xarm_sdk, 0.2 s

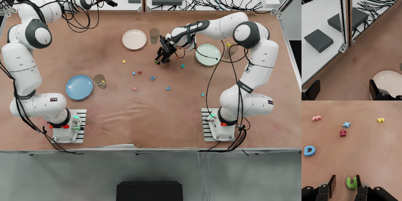R 454 -103 30, -29 64 -71, 92 39 -2, 41. L 806 215 259, 42 -53 -74, -78 -63 0, 89. Camera -276 -23 1193, 33 -2 -94, -2 -100 1
right.set_servo_cartesian([453.6, -103.5, 30.4, -178.3, -44.8, 111.9])
right.set_gripper_position(390)
left.set_servo_cartesian([805.8, 214.9, 259.3, 179.7, -42.4, -50.9])
left.set_gripper_position(850)

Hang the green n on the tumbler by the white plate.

right.set_servo_cartesian([461.7, -94.9, 14.4, -179.9, -44.9, 113.2])
right.set_gripper_position(382)
left.set_servo_cartesian([805.8, 214.9, 259.4, 179.7, -42.4, -51.0])
